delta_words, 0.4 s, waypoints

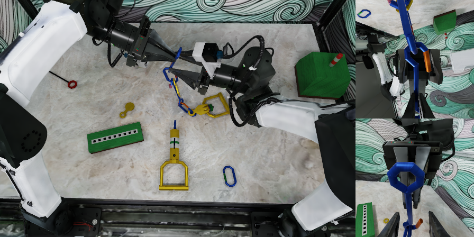R -9 453 362, -96 -7 27, 28 -24 93, 38. L -24 421 354, 90 37 -21, 31 -22 93, 6. Camera 698, -2 91 42, 100 2 0

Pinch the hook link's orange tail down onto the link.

R left 1 down 11 away 4 tipnear 2 cw 1 tipright 1 open 1 L right 0 tipaway 0 close 6
